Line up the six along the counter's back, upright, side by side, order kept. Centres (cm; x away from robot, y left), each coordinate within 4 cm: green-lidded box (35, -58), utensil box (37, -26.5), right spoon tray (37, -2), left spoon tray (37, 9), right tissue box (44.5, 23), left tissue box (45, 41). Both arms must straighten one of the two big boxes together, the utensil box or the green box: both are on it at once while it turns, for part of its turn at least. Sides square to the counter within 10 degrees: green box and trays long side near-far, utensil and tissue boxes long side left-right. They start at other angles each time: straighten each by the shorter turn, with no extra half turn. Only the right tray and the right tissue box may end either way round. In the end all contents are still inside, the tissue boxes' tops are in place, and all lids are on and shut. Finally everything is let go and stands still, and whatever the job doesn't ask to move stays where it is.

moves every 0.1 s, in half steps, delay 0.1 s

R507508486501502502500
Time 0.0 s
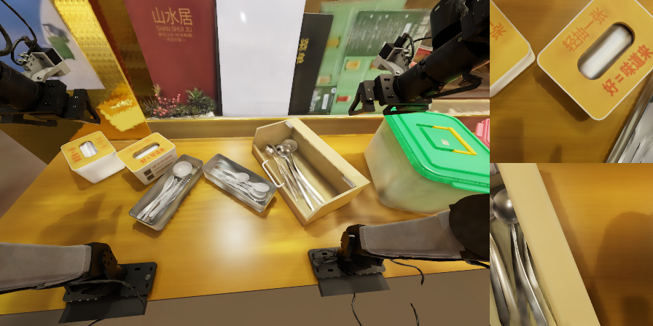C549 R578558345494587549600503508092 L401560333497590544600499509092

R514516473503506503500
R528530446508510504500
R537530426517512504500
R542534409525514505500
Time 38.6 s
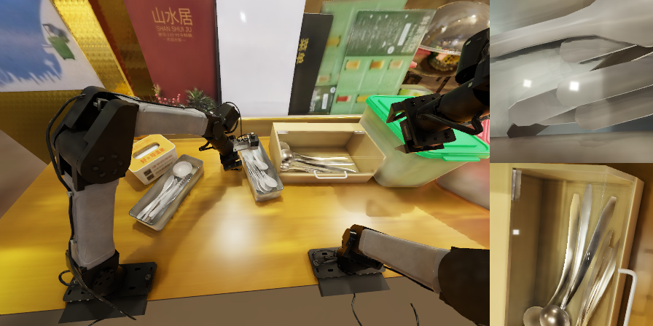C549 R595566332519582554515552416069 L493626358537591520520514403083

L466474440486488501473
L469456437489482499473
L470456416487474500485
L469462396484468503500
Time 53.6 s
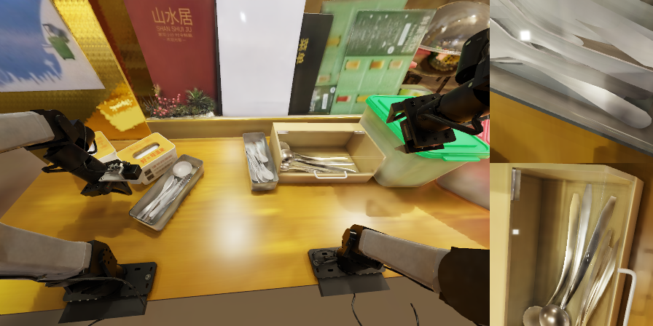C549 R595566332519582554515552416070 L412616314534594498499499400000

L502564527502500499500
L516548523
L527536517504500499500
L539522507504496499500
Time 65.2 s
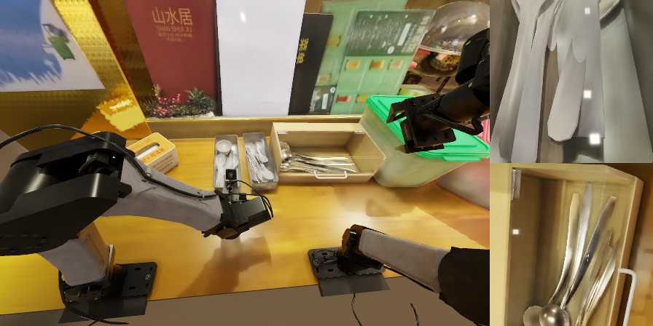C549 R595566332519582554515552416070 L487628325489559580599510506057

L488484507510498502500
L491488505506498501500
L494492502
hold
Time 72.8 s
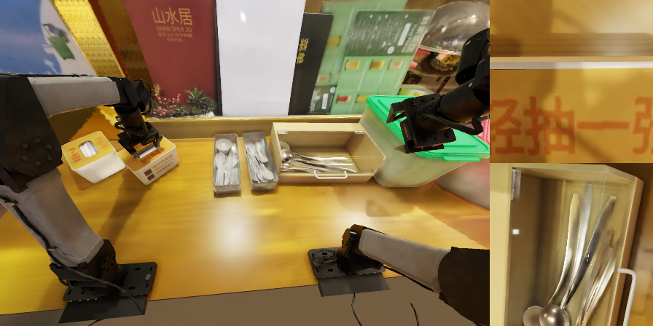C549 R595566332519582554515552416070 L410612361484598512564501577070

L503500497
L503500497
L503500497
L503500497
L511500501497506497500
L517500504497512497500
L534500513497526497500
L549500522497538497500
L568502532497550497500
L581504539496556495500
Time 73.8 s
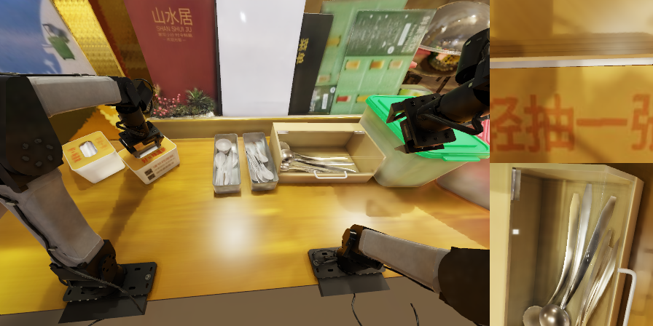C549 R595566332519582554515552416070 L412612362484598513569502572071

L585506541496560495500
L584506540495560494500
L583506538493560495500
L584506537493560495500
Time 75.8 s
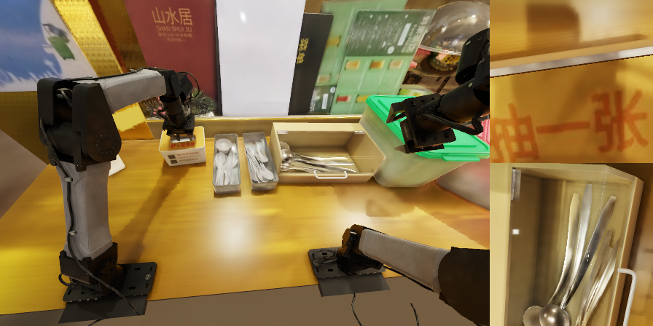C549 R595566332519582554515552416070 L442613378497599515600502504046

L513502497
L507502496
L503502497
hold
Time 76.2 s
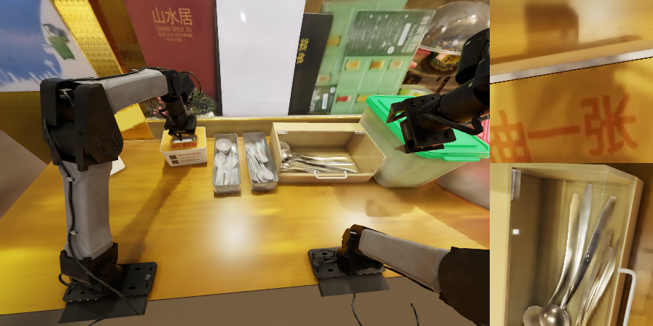C549 R595566332519582554515552416070 L444613378499599515600501502046

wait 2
L497492497
L499482496
L499462496
L497444497
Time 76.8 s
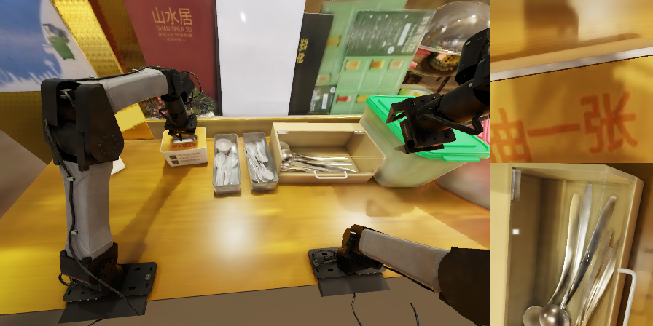C549 R595566332519582554515552416070 L445612378499599514600501501046

L488440495506508501500
L473444489508516504500
L447444479511528504500
L426426476518534503500
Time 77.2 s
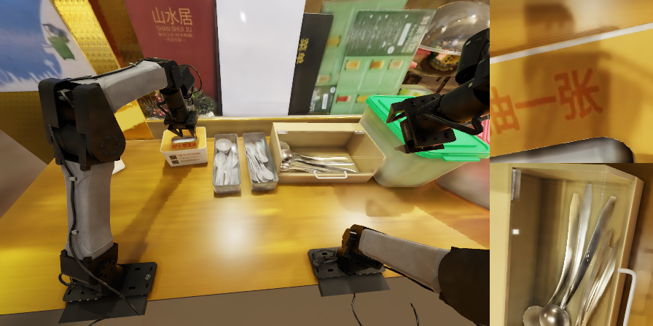C549 R595566332519582554515552416070 L446608376501599512600500492046

L389408472524544501500
L356398479531548500500
L331412480530552502500
L325430483528554503500
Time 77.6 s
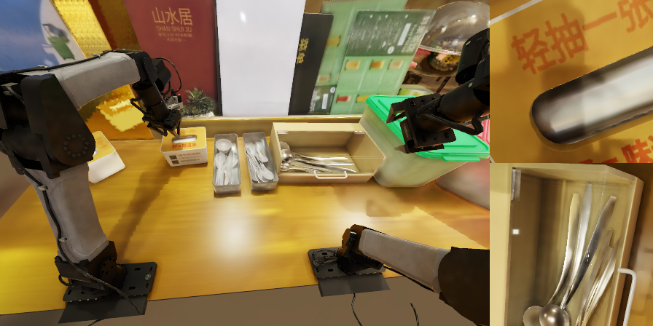C549 R595566332519582554515552416070 L431600369506599514597498475046

L327450481524552504500
L329462477519552505500
L331470473515548506500
L332476472511546507500
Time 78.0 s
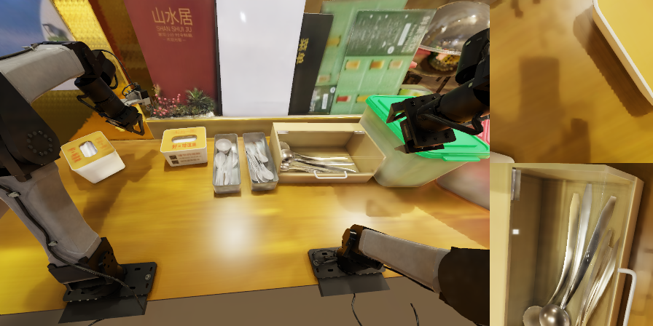C549 R595566332519582554515552416070 L403595366511598519590499456046

L334494478507544505500
L336518474500542503500
L355536469494536502500
L372536467494532502500
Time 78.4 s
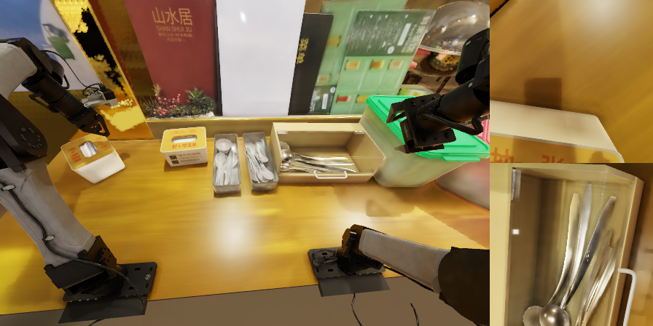C549 R595566332519582554515552416070 L373597364513597519580501440046

L408528470494526502500
L430520475496520501500
L460508476496512501500
L475498479498506501500
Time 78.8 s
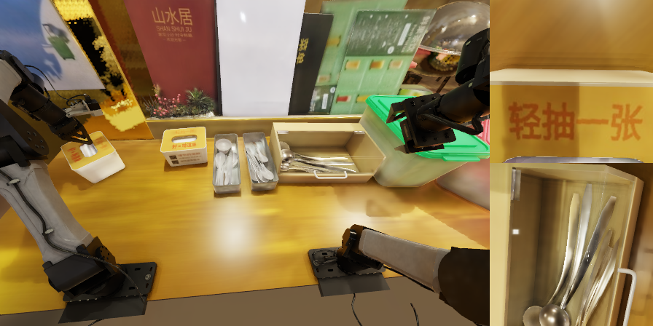C549 R595566332519582554515552416070 L361603362515598515573499432046

L484490480
L483490483
L483490483
L482490484
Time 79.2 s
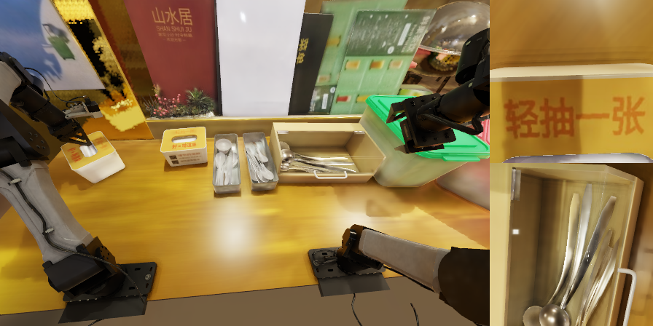C549 R595566332518582554515552416070 L361603361516598514570499429046

L486490486
L491490489
L498490494
L502490496
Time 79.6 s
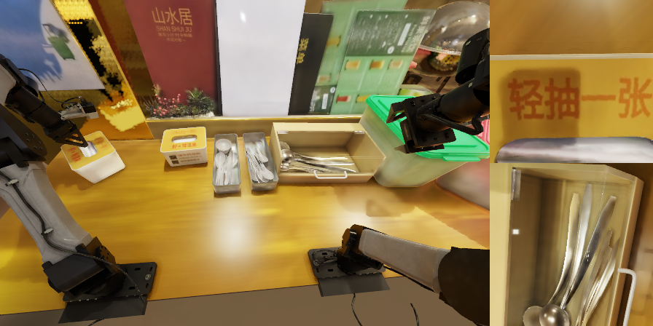C549 R595566332518582554515552416070 L359603360516598514572498430046

L500490497
L500490497
L500490497
L500490497
L499492498
L499494498
hold
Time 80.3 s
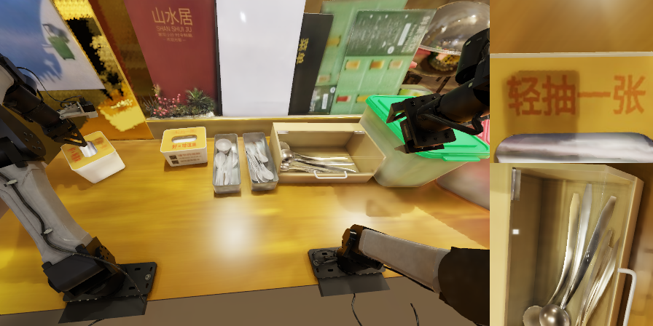C549 R595566332518582554515552416070 L359602359515598514572499430046

hold
hold
L497516497
L496532493
L492544494
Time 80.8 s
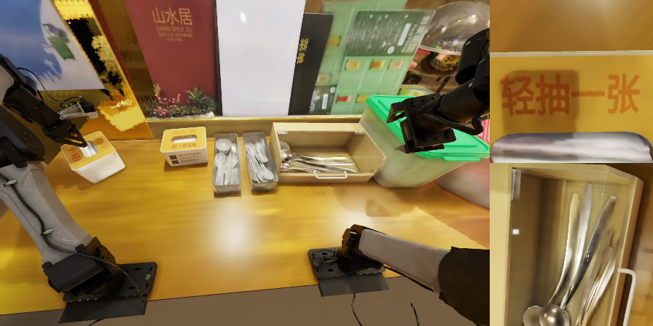C549 R595566332518582554515552416070 L361604357518598511572495430046

L481544505508500506500
L474536516510500510500
L475528523513500510500
L476526525512500511500
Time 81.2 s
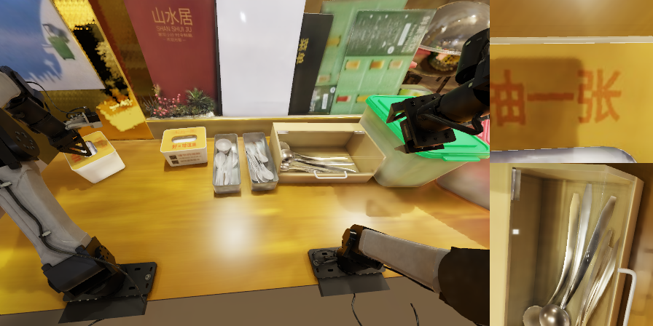C549 R595566332518582554515552416070 L361609354519598509572493431046

L478532523509500508500
L478532523508500506500
L479532522505500506500
L479532522505500506500
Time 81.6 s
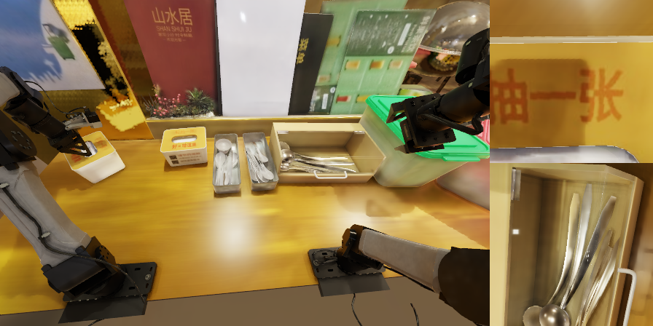C549 R595566332518582554515552416070 L361609355517598511572495431046

L479532522504500505500
L479532522504500505500
L479532522504500505500
L481532521504500505500
L481532521504500505500
L481530521504500505500
L482530520504500505500
L482530520504500505500
L482530520
L482530520
L482530520
L482530520
L482530520
L482530520
L500500500500500500500
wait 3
L497480500
L496460498
L496452501
L501452494
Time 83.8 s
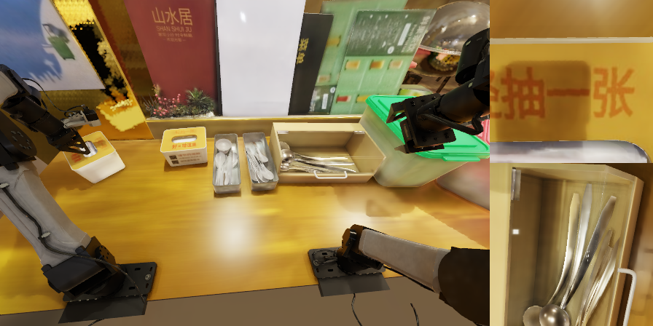C549 R595566332518582554515552416070 L359605357514598516572501431046

L517460473495500497524
L528464462493500498524
L541446440498502504513
L551412427507502512500
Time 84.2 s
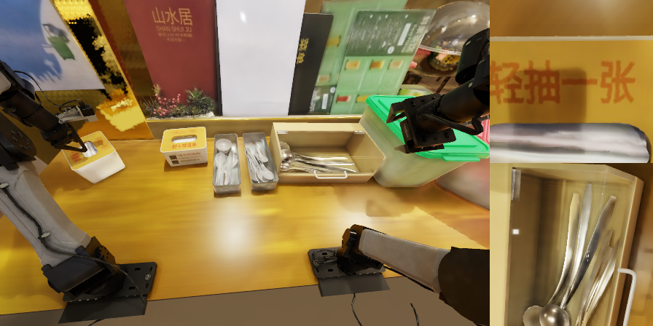C549 R595566332518582554515552416070 L360604355514598514572499431069

L557380422520504525500
L558368426529504533500
L562380421530506537500
L562396421532506539500
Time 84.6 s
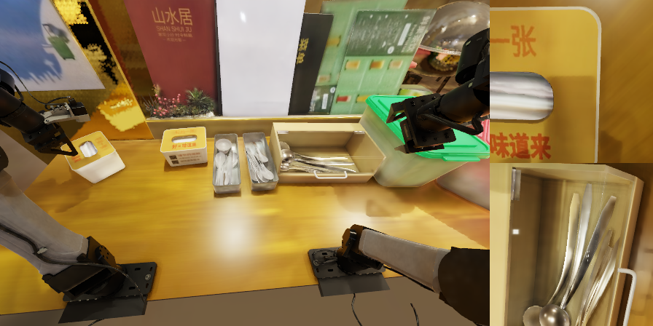C549 R595566332518582554515552416070 L370588338503598522572513431069

L565404421531508541500
L565402421533508543500
L557404430533508543500
L552412434531508541500
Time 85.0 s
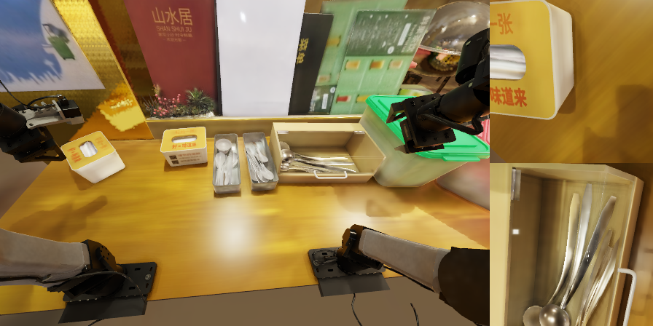C549 R595566332518582554515552416070 L380577325487593534566533432069

L539432450525506534500
L528446462520504528500
L513464481512502518500
L505478493507500512500
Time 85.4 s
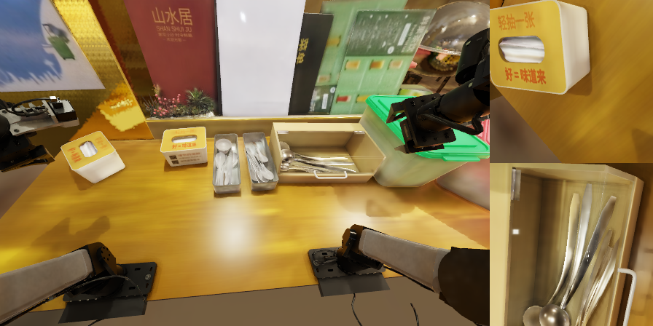C549 R595566332518582554515552416070 L387567316474585546556552436069

L501484502506500508500
L501486502505500506500
L503482503507500505500
L504482505507500505500
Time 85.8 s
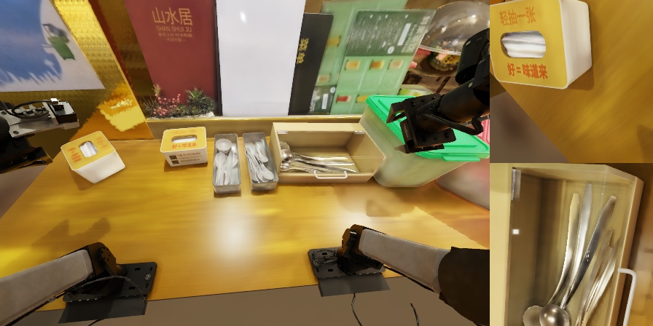C549 R595566332518582554515552416070 L387568315472585545555552435069

L503482503508500504500
L501482502508500504500
L498486501507498502500
L498490501
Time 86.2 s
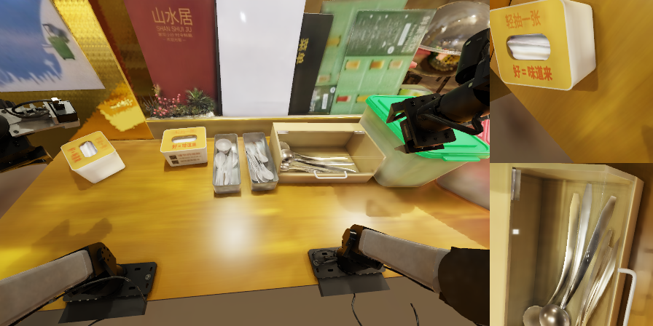C549 R595566332518582554515552416070 L387567316472584547554554436070

L500494503
L500496503
L500496503
L500496503
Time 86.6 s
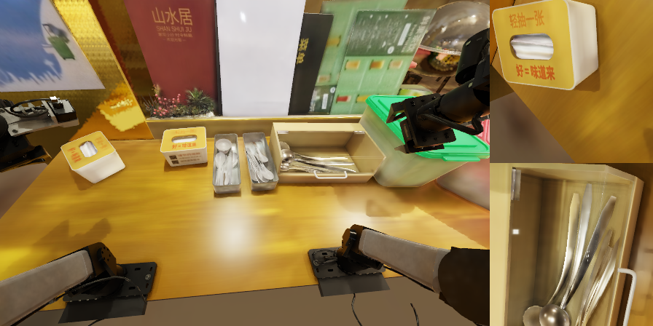C549 R595566332518582554515552416070 L387566316471583548554555437070

L500496503
hold
hold
hold
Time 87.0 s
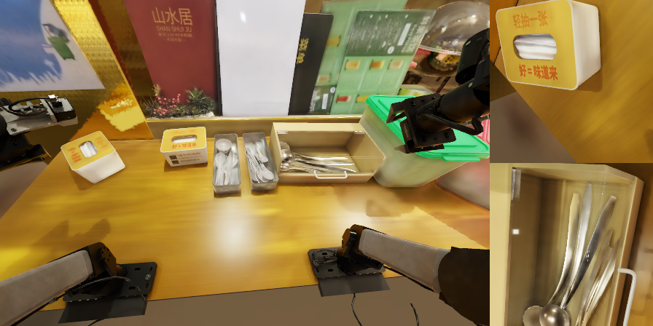C549 R595566332518582554515552416070 L387565316471583548554556437070

hold
L492512512495500494475
L482522525490500488475
L465540549483498476486
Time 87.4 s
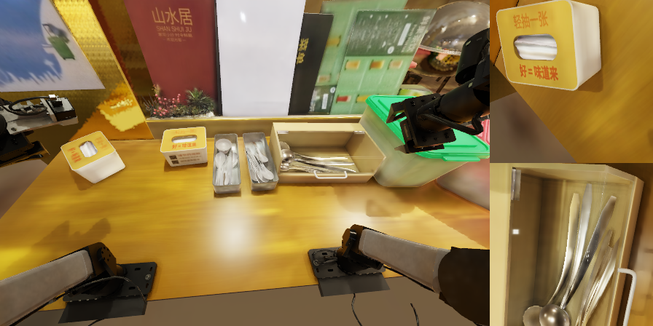C549 R595566332518582554515552416070 L387565317471583548554555437052

L456556567476496465500
L448574582473496458500
L449582586472498453500
L452576581473498455500
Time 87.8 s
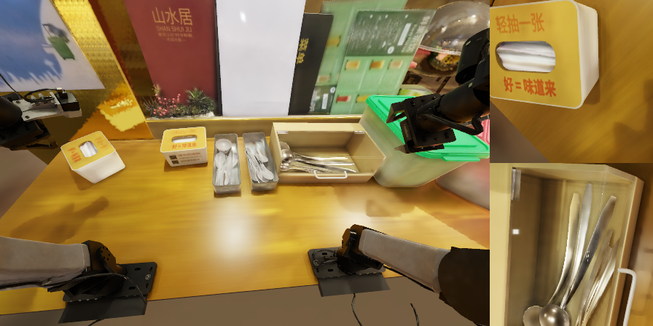C549 R595566332518582554515552416070 L376576333484593534564536432045

L454574576475498453500
L461582569473498455500
L463590562472498453500
L472592548473498458500
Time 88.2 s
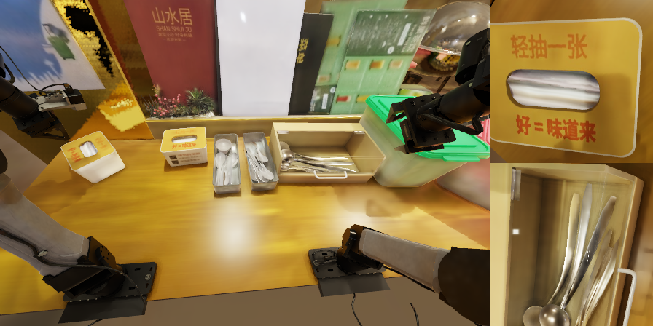C549 R595566332518582554515552416070 L363586351497597526569520431045

L478592539474498462500
L495582512478498467500
L502570499480498470500
L513546479483498473500
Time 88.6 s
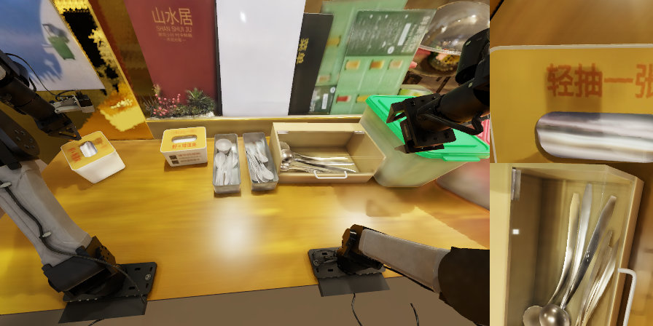C549 R595566332518582554515552416070 L357599362505598519571510430045

L517526473487498477500
L520520468486498480500
L522518467486498480500
L520518468486498480500
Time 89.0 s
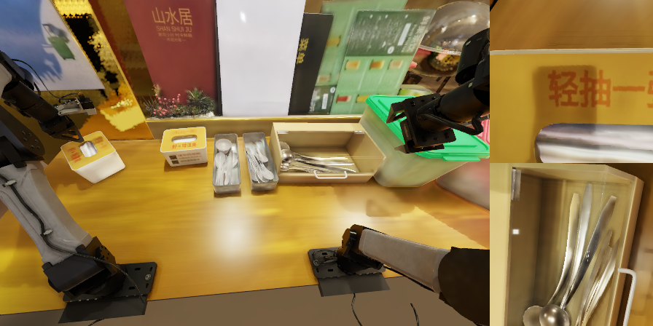C549 R595566332518582554515552416070 L356600362506598519571509430045

L520518468486498480500
L518516472488498482500
L515514477491500486500
L511508485494500492500
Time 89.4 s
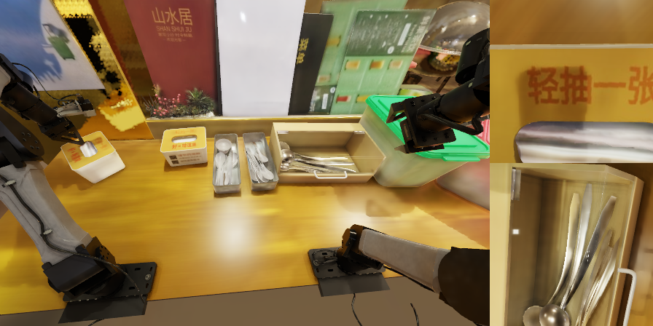C549 R595566332518582554515552416070 L358601359512598515572501431045

L509504492
L506504495
L503504497
L503504497
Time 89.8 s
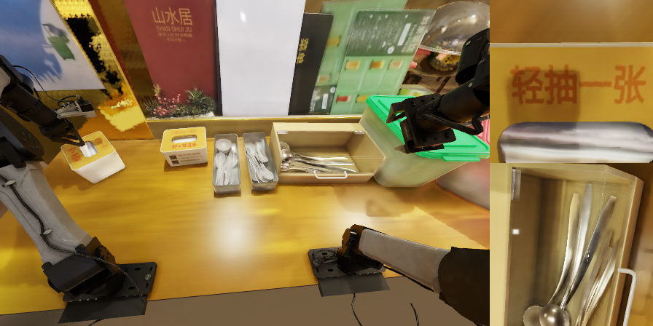C549 R595566332518582554515552416070 L358601359514598514572500431045

L503502497
hold
hold
L500496503
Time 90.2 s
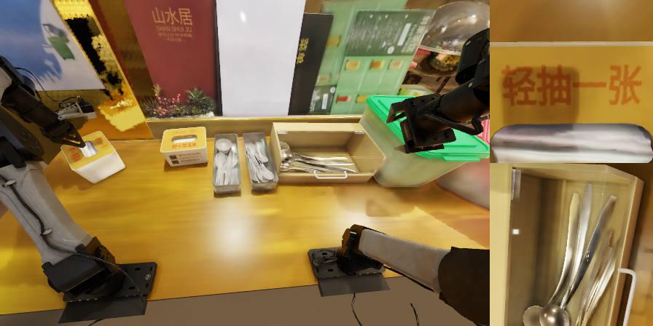C549 R595566332518582554515552416070 L359602358515598513572498431045

L500496503
L498496501
L498496501
L498496501
L497494503
L497494503
L497504503
L497512503
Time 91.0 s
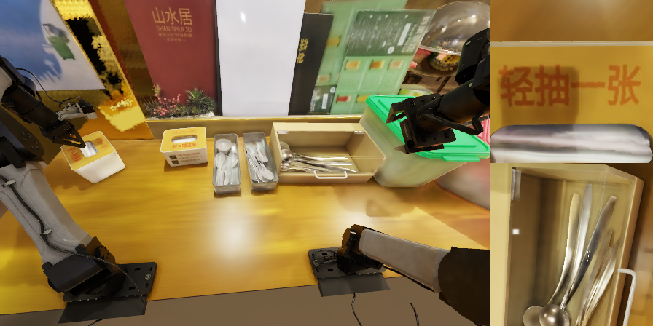C549 R595566332518582554515552416070 L359603358515598512572498431045

L497522503
L494518508507500505500
L490510510511500507500
L489502515512500508500
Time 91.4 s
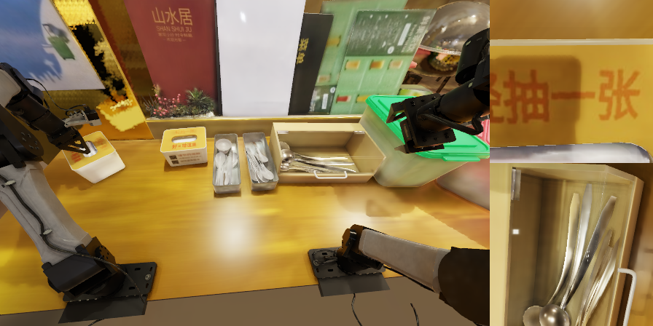C549 R595566332518582554515552416070 L360609356518598508572493431045

L488496517512500508500
L488494517512500508500
L490494513511500507500
L492494512509500505500
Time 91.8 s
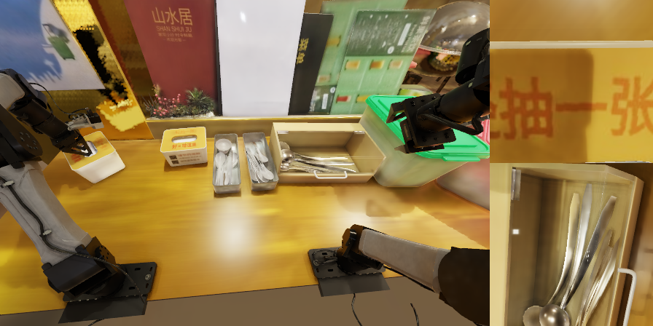C549 R595566332518582554515552416070 L360612357517598510572495431045

L493492511508500506500
L493494511508500506500
L495494509507500505500
L492494509507500505500
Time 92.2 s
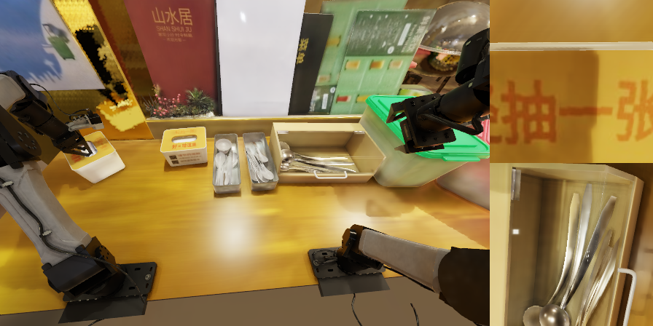C549 R595566332518582554515552416070 L359612357516598511572496431045

L494492508507500505500
L494494508507500505500
L494494508505500503500
L494492508
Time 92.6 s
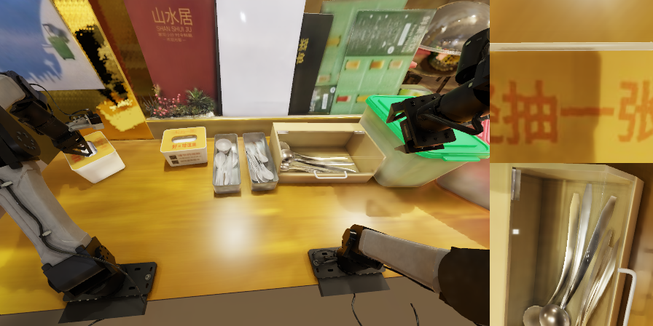C549 R595566332518582554515552416070 L359613357516598512572497431045

L495492507
L497494505
L497494505
L498494504
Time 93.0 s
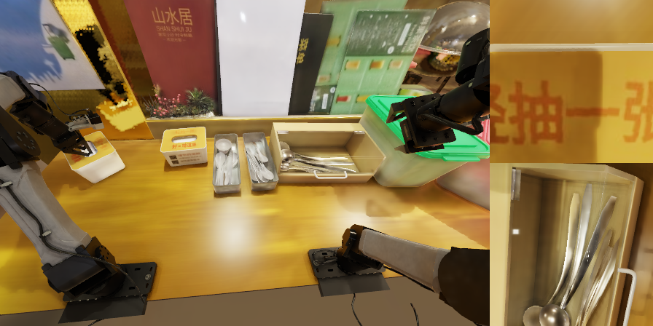C549 R595566332518582554515552416070 L359613357515598513572498431045

L498494504
L498494504
L498494504
hold
hold
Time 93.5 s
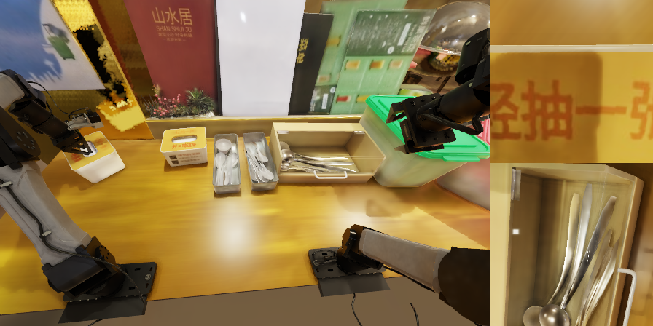C549 R595566332518582554515552416070 L358612358514598514572499431045

L503502497
L503502497
L503502497
L502502496
L503502497
L503502497
L503502497
hold
L503500497500500500528
L503496497500500500528
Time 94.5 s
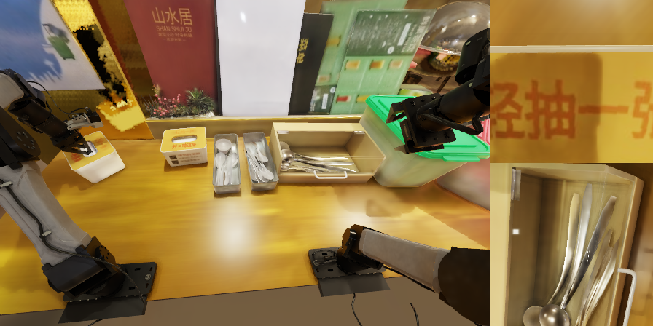C549 R595566332518582554515552416070 L358611358514598514572500431051

L502498496500500500515
L499500496
L506500498498494501500
L514500501498490501500
L526500507500478500500
